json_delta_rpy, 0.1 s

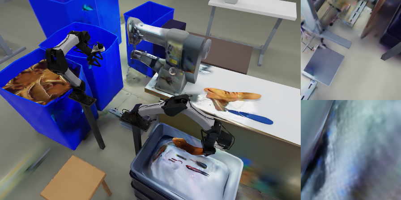R 21 -716 -45, -7 -2 -100, -91 -41 7, 46. L 215 170 212, 24 -60 -76, -89 -45 8, 91. Camera -596 -645 1021, 59 30 -75, 45 -89 0

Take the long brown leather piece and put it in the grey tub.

{"right": {"position": {"x": 0.1, "y": 0.1, "z": -2.0}, "rotation": {"roll": -0.2, "pitch": 0.0, "yaw": 0.0}, "grip": 0.03}, "left": {"grip": 1.00}}
